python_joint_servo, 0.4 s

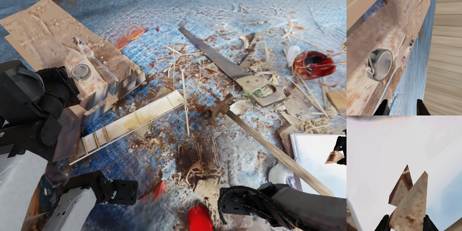R joints -55 88 57 -53 8 41, 143 -468 81, -5 -16 -99, -99 9 4, 35. L joints 17 48 32 -9 -3 -91, 300 329 217, 85 31 -42, 39 14 91, 31. Camera 51 -4 567, 37 6 -93, 7 -100 -4
right.servo_j([-0.952, 1.542, 0.996, -0.923, 0.141, 0.709])
right.gripper.move(0.035)
left.servo_j([0.292, 0.843, 0.559, -0.150, -0.048, -1.597])
left.gripper.move(0.031)

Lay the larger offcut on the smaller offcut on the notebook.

right.servo_j([-0.955, 1.555, 0.989, -0.886, 0.118, 0.699])
right.gripper.move(0.000)
left.gripper.move(0.032)
